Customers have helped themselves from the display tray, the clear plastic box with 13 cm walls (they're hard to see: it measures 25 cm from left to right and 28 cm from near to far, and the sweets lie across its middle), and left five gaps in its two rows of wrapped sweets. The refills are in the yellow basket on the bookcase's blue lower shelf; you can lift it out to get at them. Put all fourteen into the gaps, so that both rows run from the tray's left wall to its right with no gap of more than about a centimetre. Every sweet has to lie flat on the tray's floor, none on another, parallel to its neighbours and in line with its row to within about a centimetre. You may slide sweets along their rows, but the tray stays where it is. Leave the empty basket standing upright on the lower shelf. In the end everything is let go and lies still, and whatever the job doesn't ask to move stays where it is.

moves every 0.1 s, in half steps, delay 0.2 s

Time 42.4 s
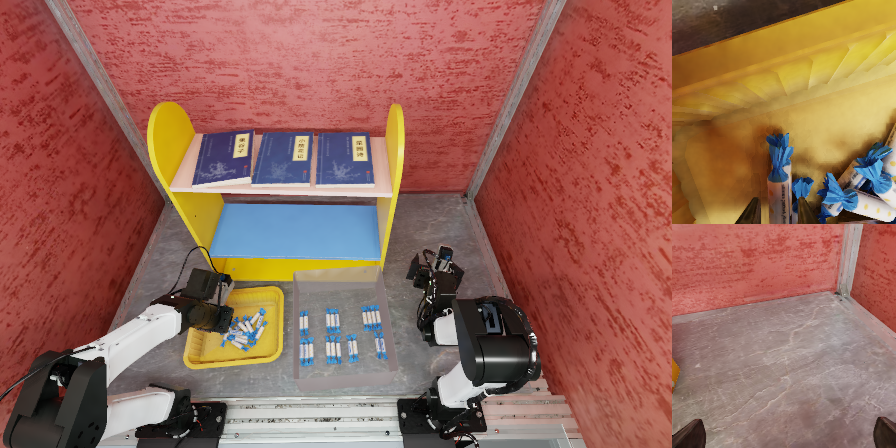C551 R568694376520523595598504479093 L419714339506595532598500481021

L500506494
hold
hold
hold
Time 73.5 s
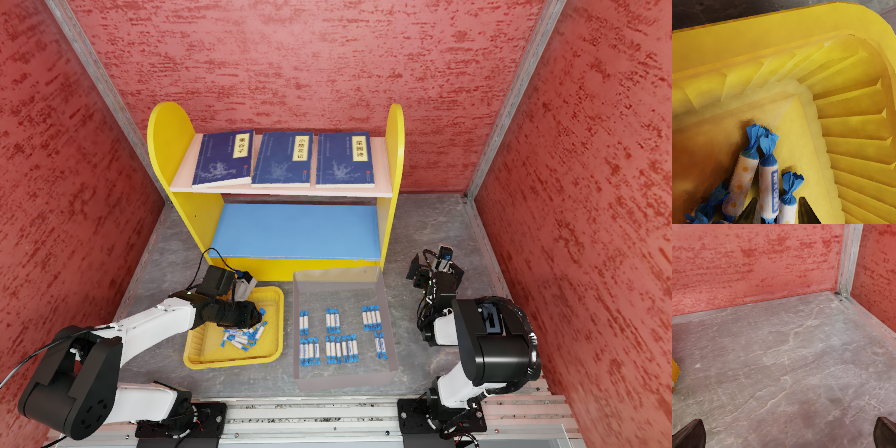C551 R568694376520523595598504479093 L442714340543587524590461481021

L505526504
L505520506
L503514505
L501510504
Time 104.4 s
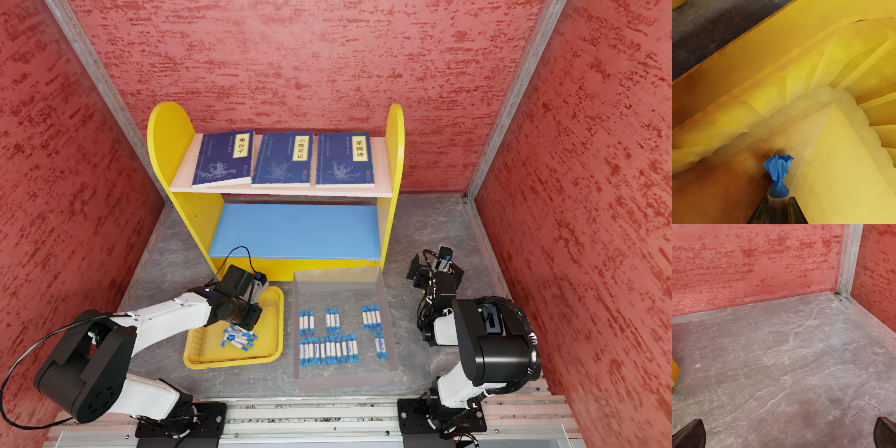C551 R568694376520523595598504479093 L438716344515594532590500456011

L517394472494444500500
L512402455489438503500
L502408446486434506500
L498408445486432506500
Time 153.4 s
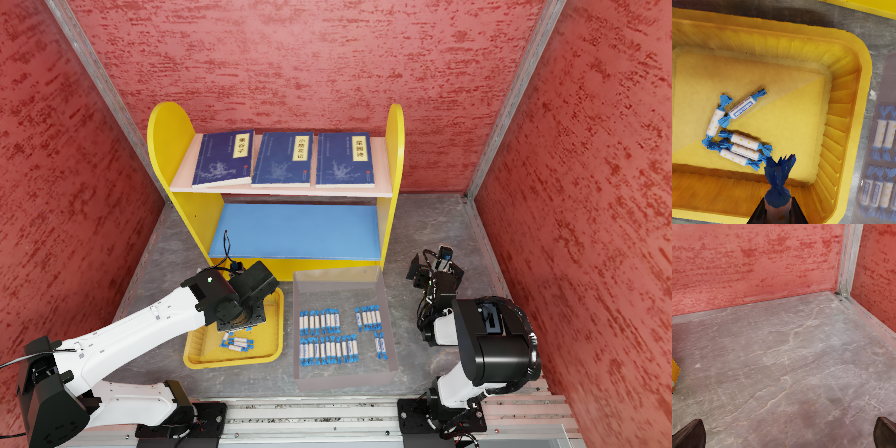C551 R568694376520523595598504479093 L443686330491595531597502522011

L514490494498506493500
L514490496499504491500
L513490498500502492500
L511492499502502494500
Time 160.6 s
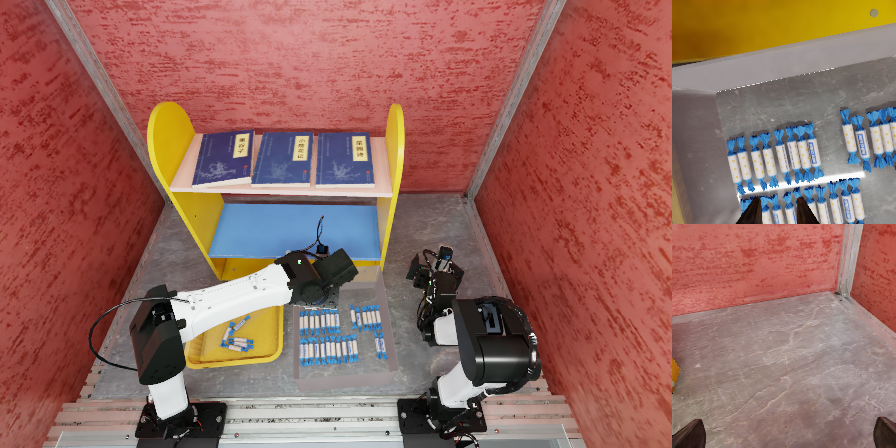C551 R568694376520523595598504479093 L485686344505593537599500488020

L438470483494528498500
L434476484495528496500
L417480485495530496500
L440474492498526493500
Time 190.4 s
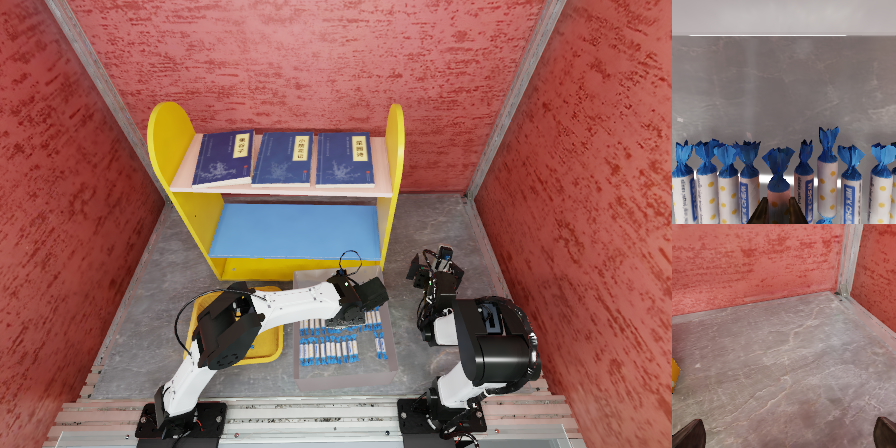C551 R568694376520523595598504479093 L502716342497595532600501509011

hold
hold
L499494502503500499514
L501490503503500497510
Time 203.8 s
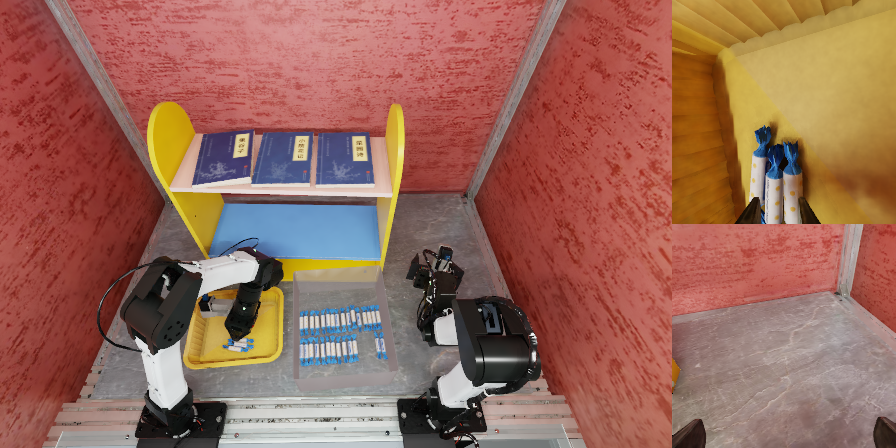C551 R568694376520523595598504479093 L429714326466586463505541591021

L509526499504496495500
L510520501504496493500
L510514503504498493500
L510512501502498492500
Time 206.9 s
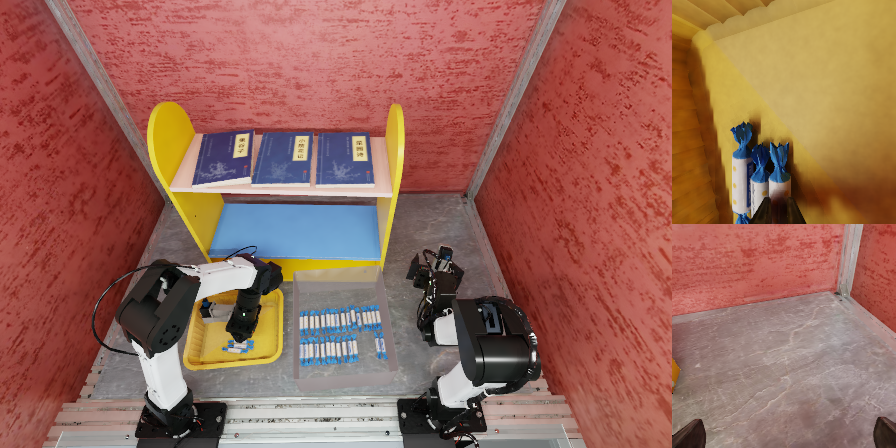C551 R568694376520523595598504479093 L430716326471590468506535593009

L506430494515550498500
L505430489514552502500
L505430485513552506500
L505430485513552506500
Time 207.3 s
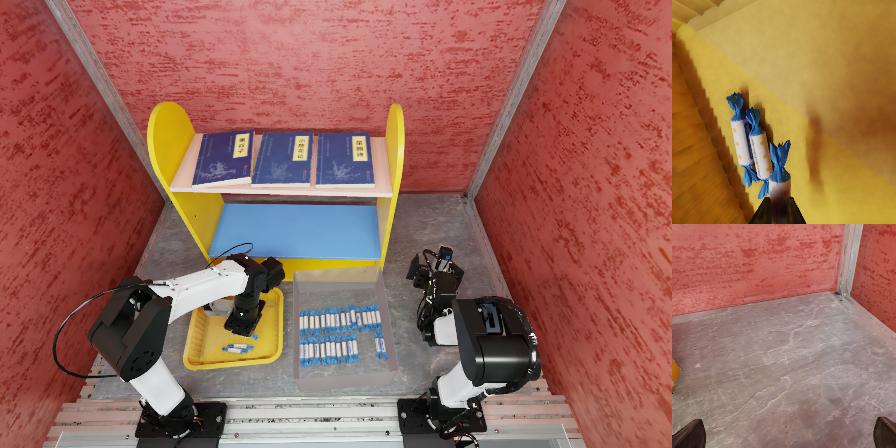C551 R568694376520523595598504479093 L435708327475596485525522594009

L506428487515552507500
L507426492517552505500
L510422495520552504500
L513420500520550504500
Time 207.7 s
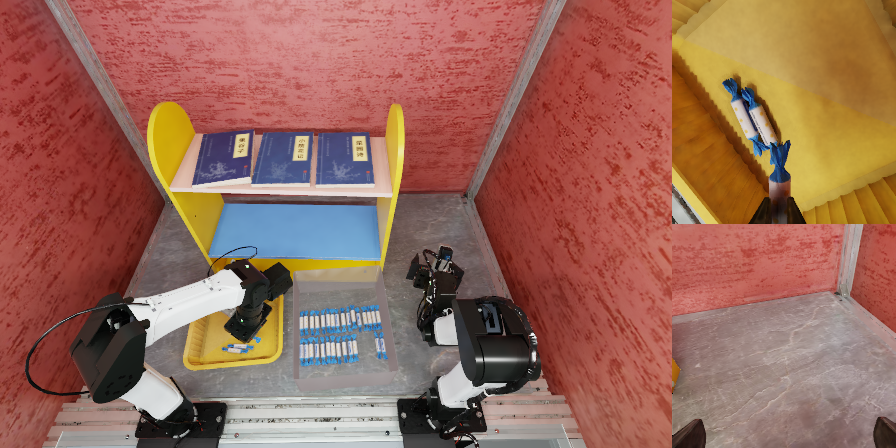C551 R568694376520523595598504479093 L440701325475597498549514586009

L515420500522550503500
L514422502522550503500
L513422500522552503500
L503436505518536503500
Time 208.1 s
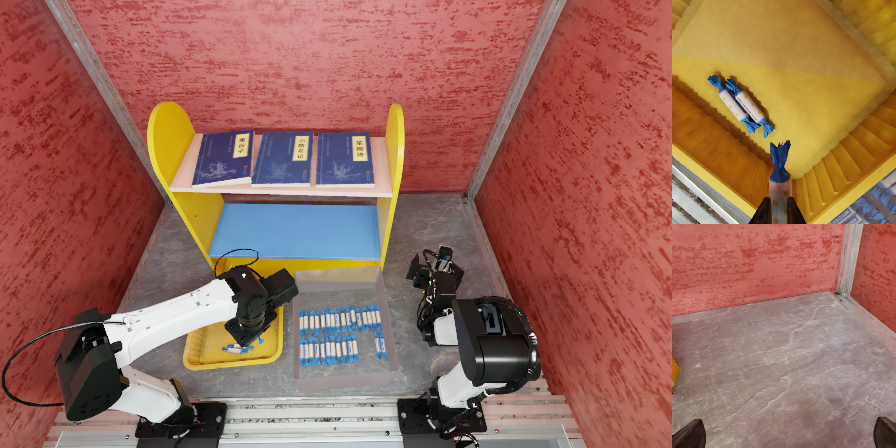C551 R568694376520523595598504479093 L445693323479597512569506572009

L495450509513522504500
L486464510510512507500
L487470508508508507500
L487470508509506505500
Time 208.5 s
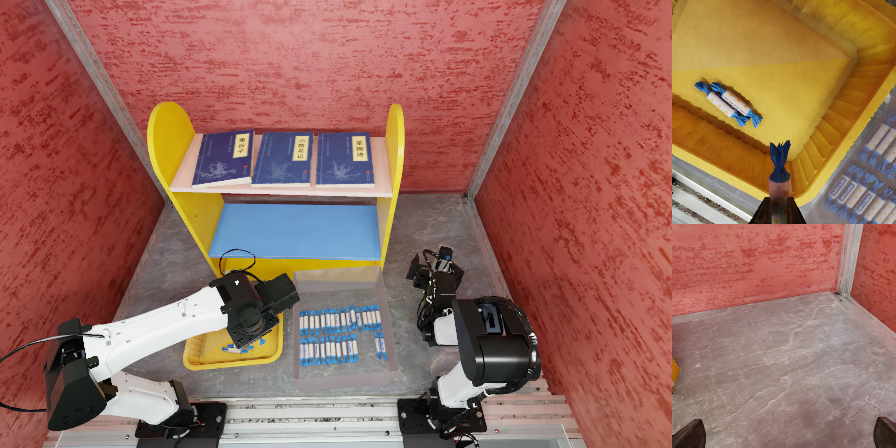C551 R568694376520523595598504479093 L448688322483596520580501560009

L489470509509504505500
L489472507508502502500
L492480506
L493492502
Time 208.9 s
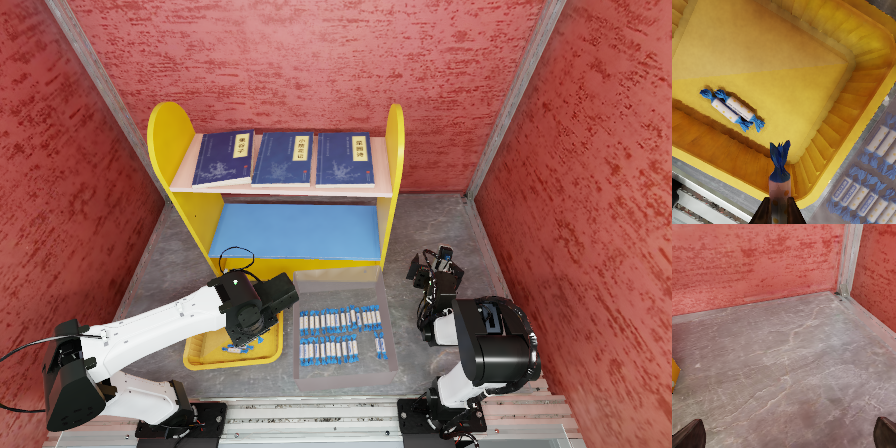C551 R568694376520523595598504479093 L447686323482596523581501558009

hold
hold
hold
hold
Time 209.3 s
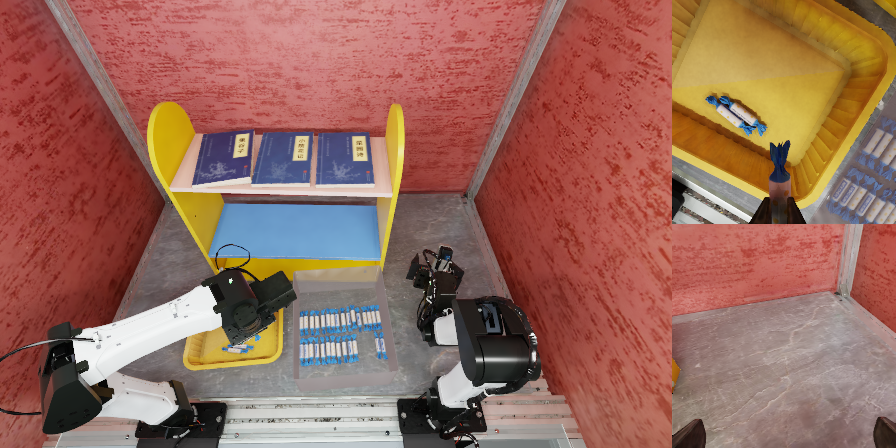C551 R568694376520523595598504479093 L446684323482595525582501557009

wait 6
L532492499501504496500
L561480500502510492500
L585472502504514489500
L565480499502510492500
L562490496500508494500
L570494497500508492500
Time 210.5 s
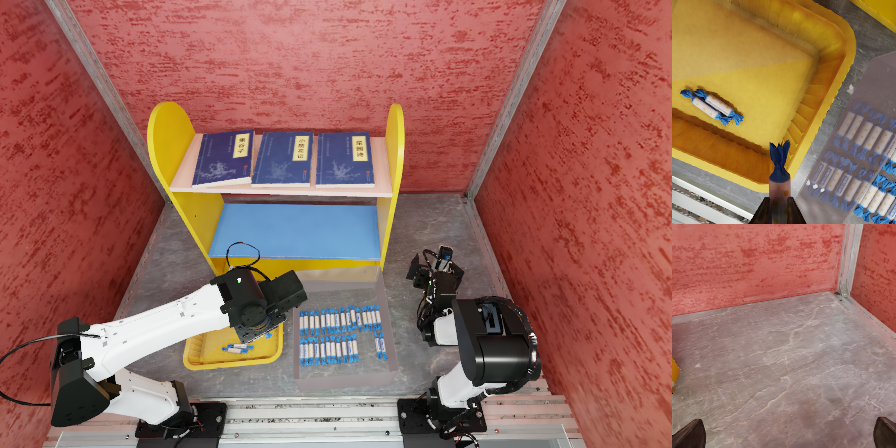C551 R568694376520523595598504479093 L455681324487595528586496552009

L589494496501512490500
L570496497500508492500
L573500500501508490500
L580502500502508488500
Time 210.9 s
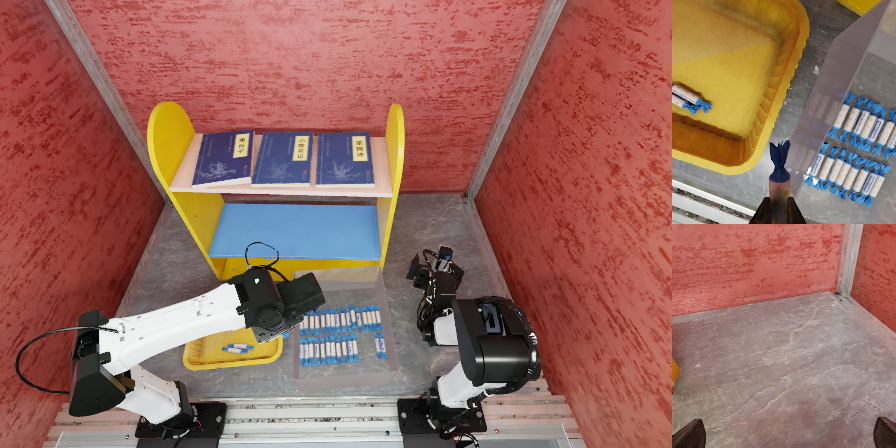C551 R568694376520523595598504479093 L465679324492595530589493546009

L597504499502512486500
L580506498502510488500
L580512500502510486500
L584516501502512486500
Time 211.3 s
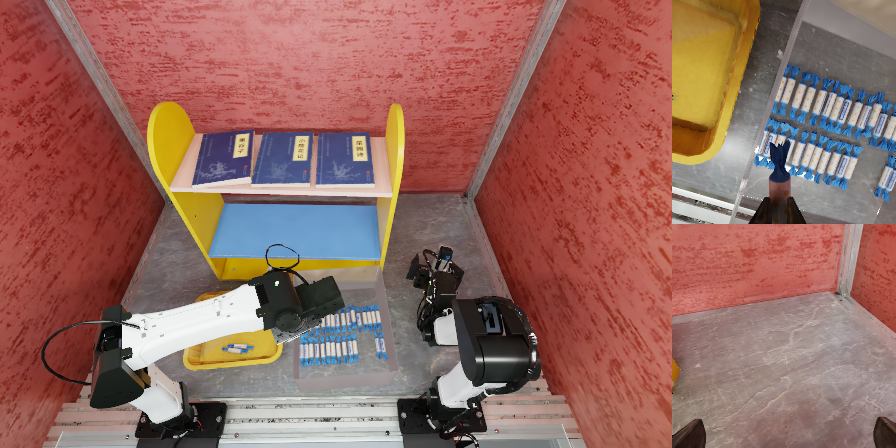C551 R568694376520523595598504479093 L476679323497595532591489540009

L601520500503516484500
L585518502502514486500
L582528500503514484500
L582536500503516484500
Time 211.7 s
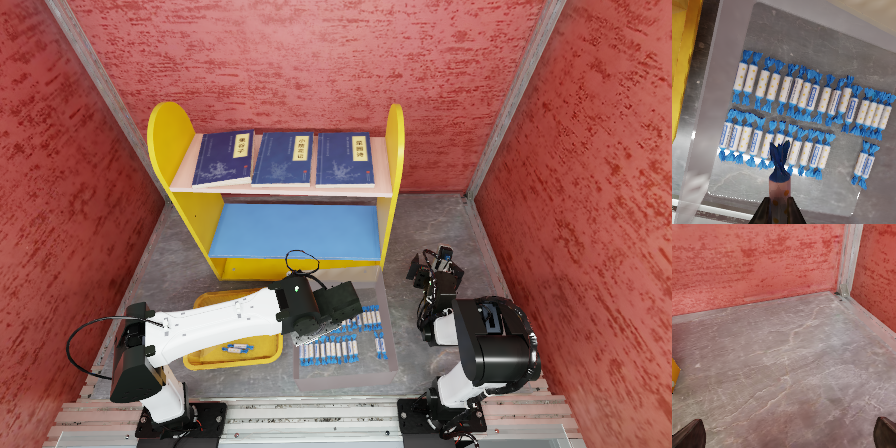C551 R568694376520523595598504479093 L487681323503594534593485534009

L594546500503518482500
L578542497502516486500
L576550499502516486500
L574556498503516484500
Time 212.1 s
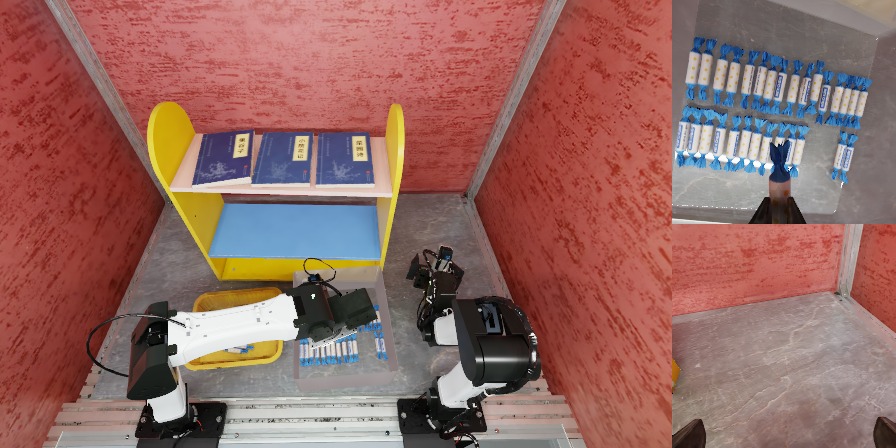C551 R568694376520523595598504479093 L497686323510593535594480528009

L578570497503518484500
L564564495502516488500
L566564496502518488500
L570562497503518484500
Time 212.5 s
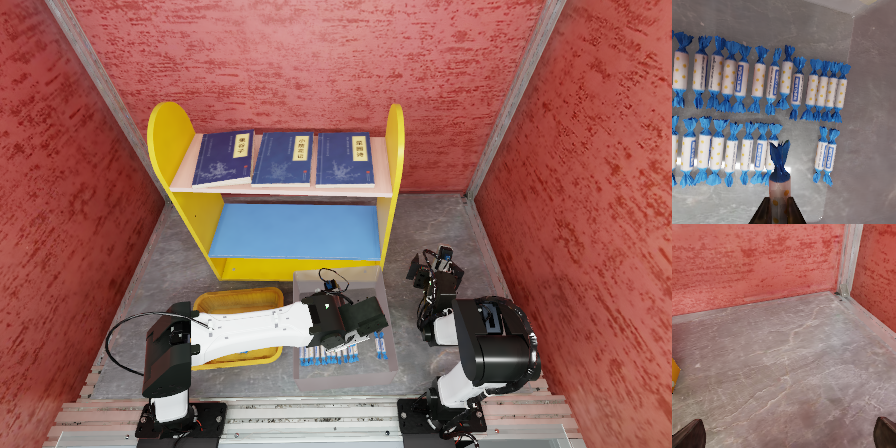C551 R568694376520523595598504479093 L506694324517592537594475521009

L574566498503518484500
L564564495502516486500
L552558495502514488500
L539548495501510490500
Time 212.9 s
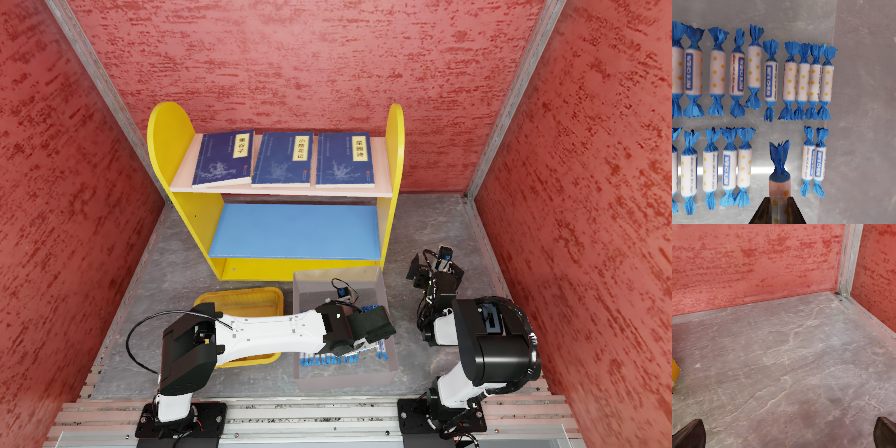C551 R568694376520523595598504479093 L513703324523590537594470514009

L531544495501508490500
L526542496499506491500
L521540494498506493500
L521536494497506495500
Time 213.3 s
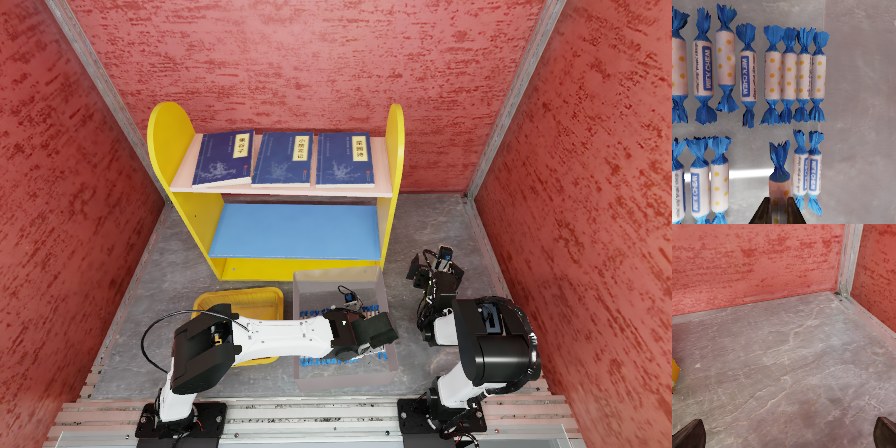C551 R568694376520523595598504479093 L517709324526589537594468511009

L519534493499506496500
L517534493499506496500
L515536492499506496500
L514532494499504496500
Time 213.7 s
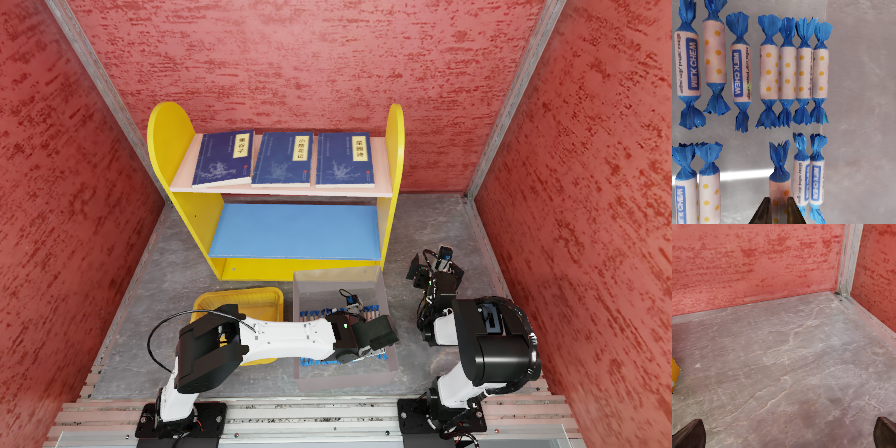C551 R568694376520523595598504479093 L519712324528589537594466510009

L514526494
L513520493
L511516493
L509516492
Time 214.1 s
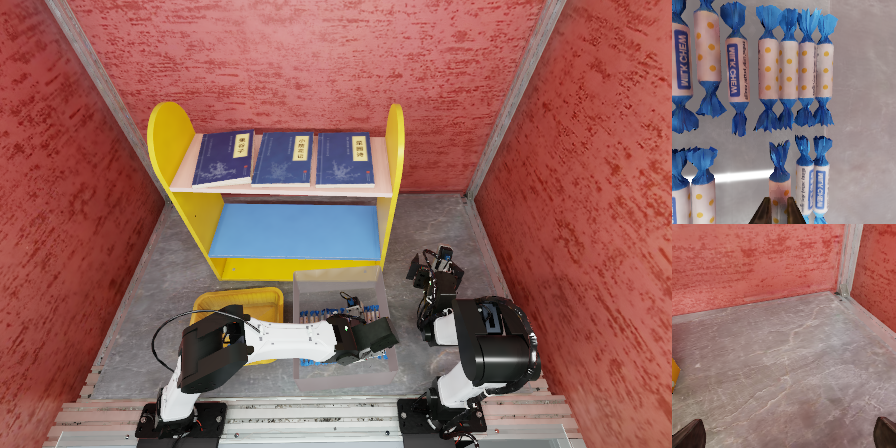C551 R568694376520523595598504479093 L519714324529588537594466509009

L506516494
L506510495
L503504499
hold
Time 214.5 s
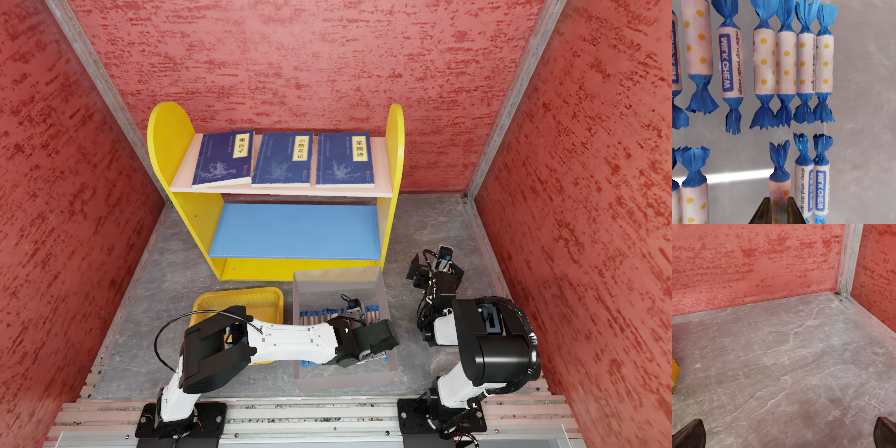C551 R568694376520523595598504479093 L520716323530588537593465509009

hold
hold
hold
L499494502500500500511
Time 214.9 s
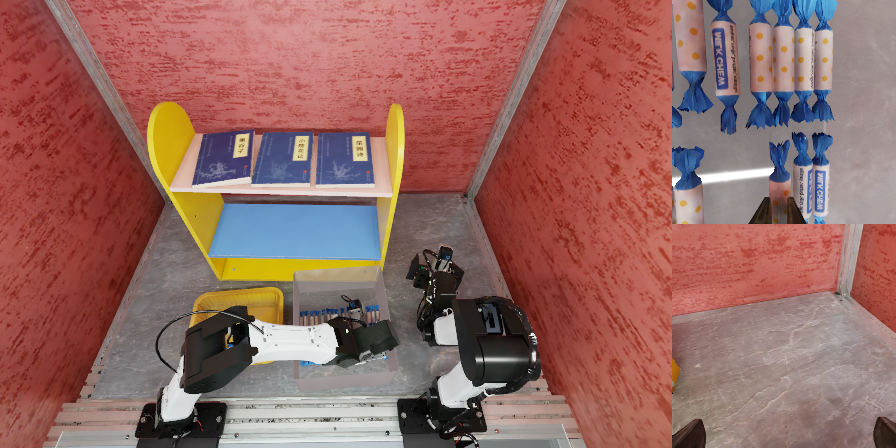C551 R568694376520523595598504479093 L520717323530588536593464508009

L502490501501500498511
L502472501502500494508
L501454503503500490500
L489424501500516492500
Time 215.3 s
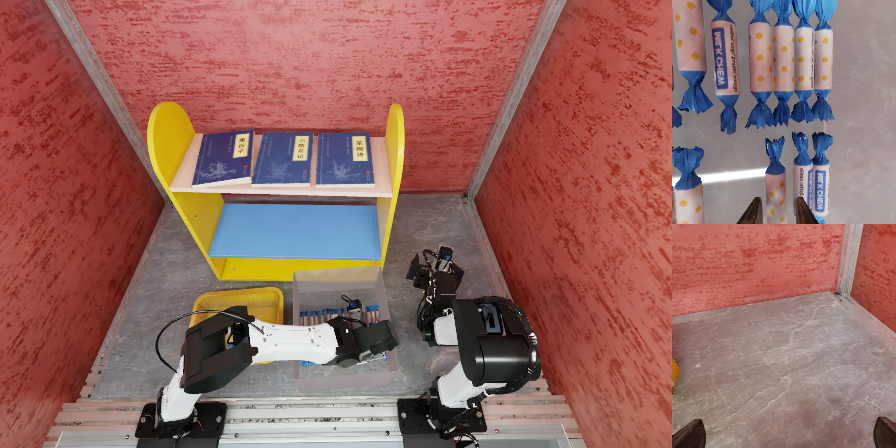C551 R568694376520523595598504479093 L520717323530588536593465508019

L480392502500532492500
L459374504500546492500
L436378509502552494500
L419398506501556498500
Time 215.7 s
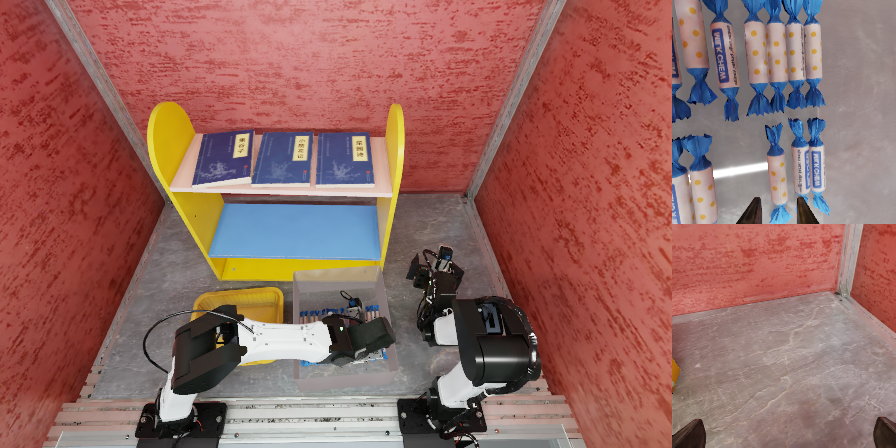C551 R568694376520523595598504479093 L519711322535588532593463500020

L413414498499560502500
L414418492499564504500
L413418490499564502500
L414424488499564502500
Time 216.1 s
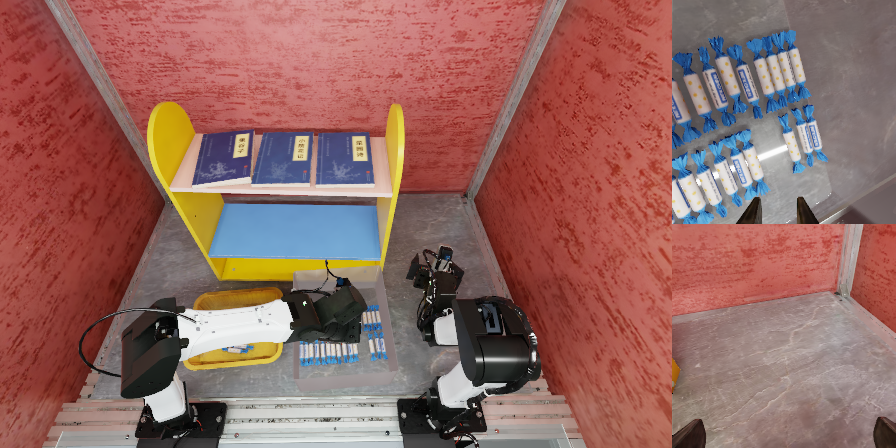C551 R568694376520523595598504479093 L507696325543587523590462478020

L411434485499562502500
L431454480497550501500
L429462480497550501500
L424464481497552501500
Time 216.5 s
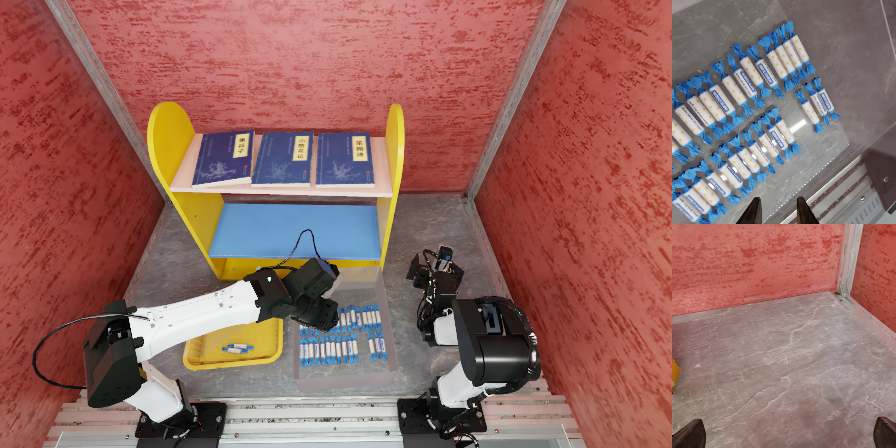C551 R568694376520523595598504479093 L494686327547588511581463455020

L431464485498544499500
L426464487499544497500
L423466484499548496500
L431468485500542494500
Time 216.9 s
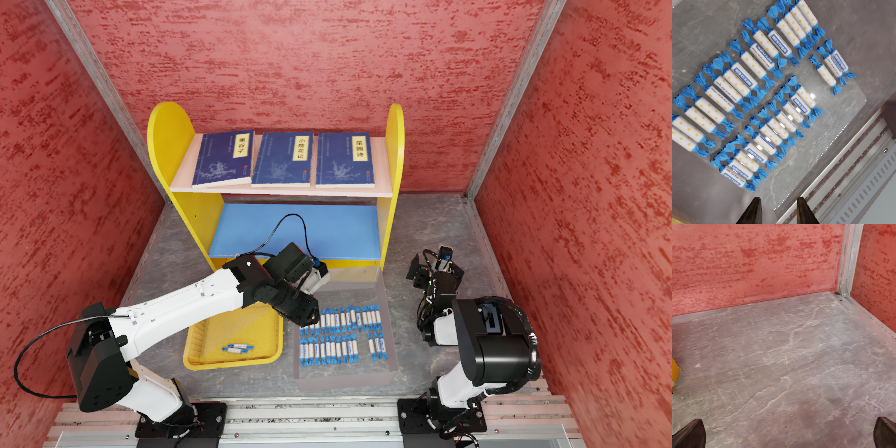C551 R568694376520523595598504479093 L483684327545589500572464440020

L427474486500546494500
L424482482500550494500
L434486482498544493500
L430496482497546495500
